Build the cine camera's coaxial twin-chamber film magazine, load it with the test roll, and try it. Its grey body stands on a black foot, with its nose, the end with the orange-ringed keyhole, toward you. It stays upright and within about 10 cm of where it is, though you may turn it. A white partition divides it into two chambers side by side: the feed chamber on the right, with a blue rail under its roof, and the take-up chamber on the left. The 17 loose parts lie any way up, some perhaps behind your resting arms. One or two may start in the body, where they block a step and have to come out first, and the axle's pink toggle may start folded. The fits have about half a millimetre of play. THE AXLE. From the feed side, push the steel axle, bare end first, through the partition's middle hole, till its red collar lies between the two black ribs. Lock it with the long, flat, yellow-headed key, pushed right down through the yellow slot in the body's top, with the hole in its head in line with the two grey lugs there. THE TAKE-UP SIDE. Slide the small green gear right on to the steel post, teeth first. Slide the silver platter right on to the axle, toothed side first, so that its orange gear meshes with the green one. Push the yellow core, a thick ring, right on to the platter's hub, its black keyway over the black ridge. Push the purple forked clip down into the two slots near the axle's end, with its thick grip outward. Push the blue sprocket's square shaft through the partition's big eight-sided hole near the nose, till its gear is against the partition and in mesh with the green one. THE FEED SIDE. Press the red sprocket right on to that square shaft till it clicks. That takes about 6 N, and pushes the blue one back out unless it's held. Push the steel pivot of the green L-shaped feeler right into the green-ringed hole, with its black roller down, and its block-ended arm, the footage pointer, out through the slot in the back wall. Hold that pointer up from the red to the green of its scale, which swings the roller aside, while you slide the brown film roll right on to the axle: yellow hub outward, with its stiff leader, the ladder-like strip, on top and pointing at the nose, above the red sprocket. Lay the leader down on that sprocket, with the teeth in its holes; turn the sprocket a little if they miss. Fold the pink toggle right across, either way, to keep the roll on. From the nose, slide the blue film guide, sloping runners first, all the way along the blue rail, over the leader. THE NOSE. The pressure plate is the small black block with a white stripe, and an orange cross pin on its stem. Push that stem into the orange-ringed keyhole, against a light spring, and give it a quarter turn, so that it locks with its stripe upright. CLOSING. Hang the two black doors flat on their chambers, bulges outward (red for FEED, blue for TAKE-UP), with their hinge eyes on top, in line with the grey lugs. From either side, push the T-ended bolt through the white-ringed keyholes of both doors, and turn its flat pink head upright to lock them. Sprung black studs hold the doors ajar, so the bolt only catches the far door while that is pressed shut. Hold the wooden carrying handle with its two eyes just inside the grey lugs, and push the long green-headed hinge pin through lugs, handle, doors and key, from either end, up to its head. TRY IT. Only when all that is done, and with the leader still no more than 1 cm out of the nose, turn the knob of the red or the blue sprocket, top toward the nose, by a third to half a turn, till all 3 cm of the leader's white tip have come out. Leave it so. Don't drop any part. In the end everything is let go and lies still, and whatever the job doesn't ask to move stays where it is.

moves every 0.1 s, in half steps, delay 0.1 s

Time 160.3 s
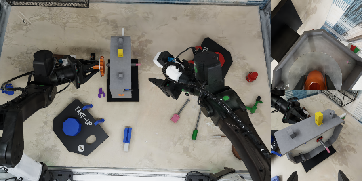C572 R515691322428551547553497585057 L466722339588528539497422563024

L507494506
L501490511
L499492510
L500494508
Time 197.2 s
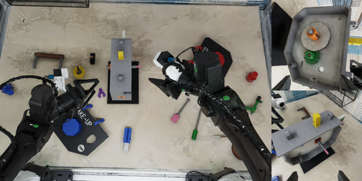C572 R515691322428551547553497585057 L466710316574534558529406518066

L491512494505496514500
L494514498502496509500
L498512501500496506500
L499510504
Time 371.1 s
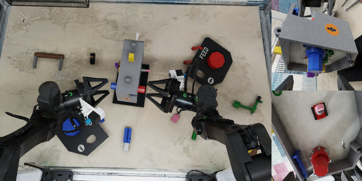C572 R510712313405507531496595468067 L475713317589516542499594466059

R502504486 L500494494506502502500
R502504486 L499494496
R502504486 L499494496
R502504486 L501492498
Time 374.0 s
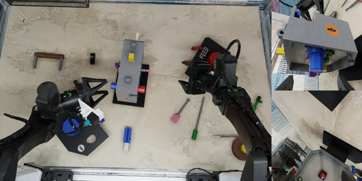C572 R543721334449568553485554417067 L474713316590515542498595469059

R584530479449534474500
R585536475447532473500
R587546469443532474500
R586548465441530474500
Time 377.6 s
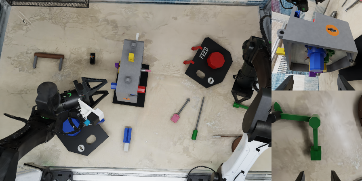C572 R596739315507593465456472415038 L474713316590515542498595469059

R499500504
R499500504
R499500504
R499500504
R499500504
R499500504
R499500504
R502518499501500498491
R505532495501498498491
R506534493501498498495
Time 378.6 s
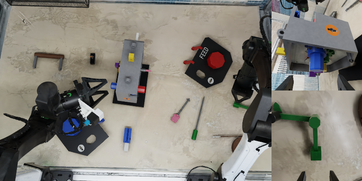C572 R596740314507593465455472415029 L474713316590515542498595469059

R508534494
R509532496501498496500
R511532497
R511530497
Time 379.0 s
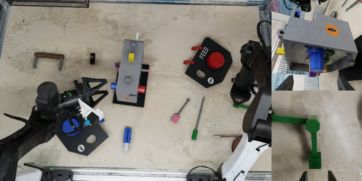C572 R596745313508593465455472415029 L474713316590515542498595469059

R511526497
R509522496
R508522494
R508524494
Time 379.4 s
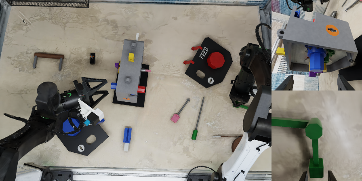C572 R597747312508593465454472416029 L474713316590515542498595469059

R507518496
R508512500
R506508500
R507508498
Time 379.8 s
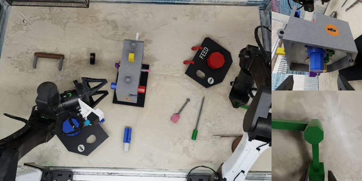C572 R597749312508593465454472416029 L474713316590515542498595469059

R507508498
R505506497
R505506497
R502504499
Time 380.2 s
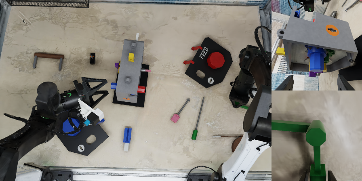C572 R597750312509593465454473415029 L474713316590515542498595469059

hold
hold
R500500500500500500470
R500500500500500500470
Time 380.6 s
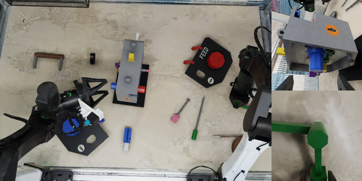C572 R598750312509593465455473415020 L474713316590515542498595469059

R500500500500500500481
R500498500500500500481
R500498500500500500481
R500476500
R500454500
R500432500
R500414500
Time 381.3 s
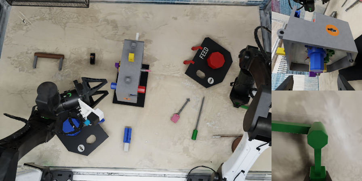C572 R598748312509593464455472415019 L474713316590515542498595469059

R500424500
R499438496
R499454496
R499462498
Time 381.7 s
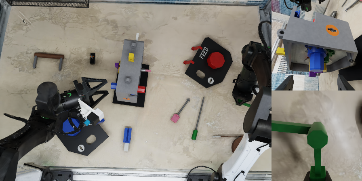C572 R597743312509592463455470416019 L474713316590515542498595469059

R500464500
R499464502
R501468502
R501478504
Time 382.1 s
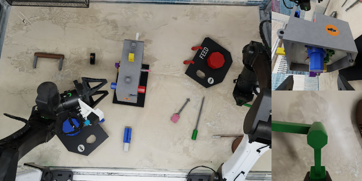C572 R597740312509593464455472415019 L474713316590515542498595469059

R500492500
hold
R500504500
R500504500
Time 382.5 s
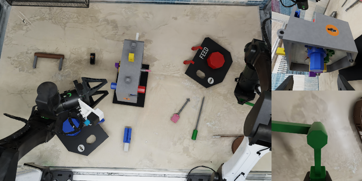C572 R597738312509593465455473415019 L474713316590515542498595469059

R500504500
R500504500
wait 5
R499460504514500495490
R497416510530498489490
R489416526538486496490
R481434540541476503490
R474474551532464511490
R466502563529456516490
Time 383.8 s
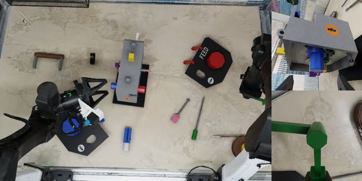C572 R598725315513598484460490409019 L474713316590515542498595469059

R460512572530450518490
R458512578532448519490
R456510579532446519490
R455508583535446518490
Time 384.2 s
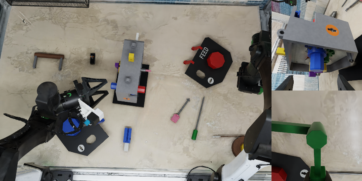C572 R594727323508600496482498402019 L474713316590515542498595469059

R455506583535444518490
R453506583535444516490
R454506581536444514490
R451506582536442514490
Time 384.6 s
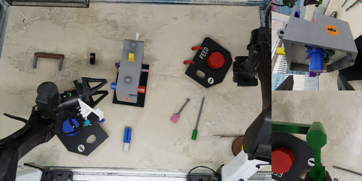C572 R590727331501599510505510401020 L474713316590515542498595469059

R452506580536442512490
R451506582537442510490
R449510582537442510490
R448510579537442508490
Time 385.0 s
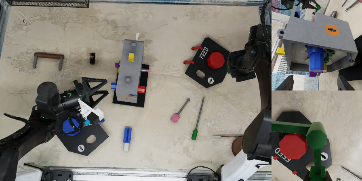C572 R585726339494597523528523407020 L474713316590515542498595469059

R448510579537442508490
R448506577540442506490
R448502577540442505490
R446500577543442503490
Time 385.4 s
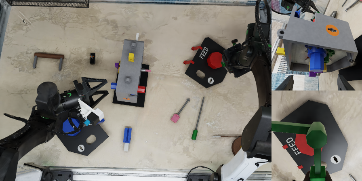C572 R581727346486594532549535420020 L474713316590515542498595469059

R444496576543442503490
R443496574543442501490
R444492572545442502490
R444488570546442500490
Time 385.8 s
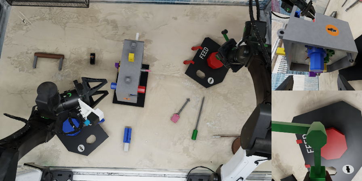C572 R577727353478589541566544439020 L474713316590515542498595469059

R443488567548442500490
R441488565548442498490
R442486563548442498490
R440484563551442497490
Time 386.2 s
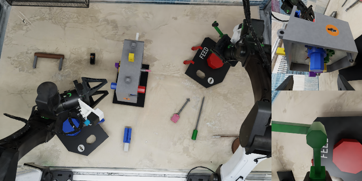C572 R572726359470582548579550463020 L474713316590515542498595469059

R440482561551444497490
R439480558552444497490
R448482546542456499490
R452484541542458499490
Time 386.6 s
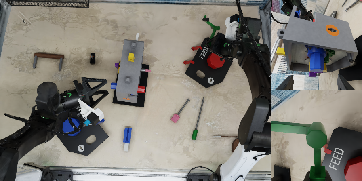C572 R568725364462575554586551489020 L474713316590515542498595469059

R453484537539462500490
R453484537539462500490
R456486534532468502490
R456486532531470502490
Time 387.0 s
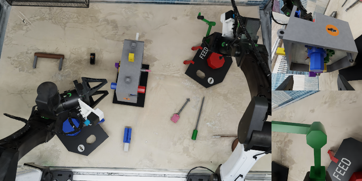C572 R565724367458571557587548504020 L474713316590515542498595469059

R457486530531470502490
R457482530533468501490
R454480531535468501490
R459482528532472502490
